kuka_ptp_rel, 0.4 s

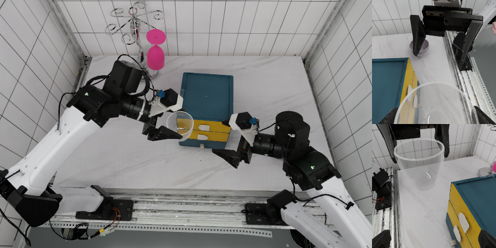R joints 29 40 45 -28 -40 -14, 165 -93 285, 32 90 -30, 94 -34 -2, 94. L joints -33 75 83 -57 50 42, 184 26 324, -8 -87 -48, -100 10 -1, 75. Camera -120 -13 870, 49 3 -87, 3 -100 -2

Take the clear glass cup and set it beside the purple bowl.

R: PTP_REL {A1 -0.56, A2 -0.06, A3 -0.21, A4 0.21, A5 -0.75, A6 0.19}
L: PTP_REL {A1 0.07, A2 0.03, A3 -0.10, A4 0.18, A5 0.34, A6 -0.08}
L: GRIP(68.8)
